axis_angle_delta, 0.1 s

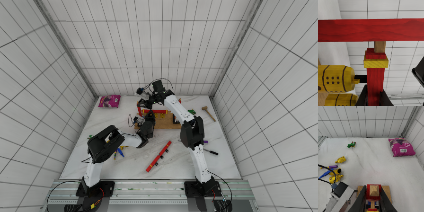R 446 79 222, 3 89 -45, 100 -3 0, 18. L 442 0 147, 100 -4 0, 0 0 100, 18. Camera -47 -62 794, 64 1 -77, 0 -100 -1

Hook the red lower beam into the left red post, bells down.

right position: -0.2 0.4 0.1; rotation: 0.22 0.08 0.97 0.4; gripper: 0.3
left position: -0.1 1.3 -0.1; rotation: 0.52 0.71 0.47 1.1; gripper: 0.3
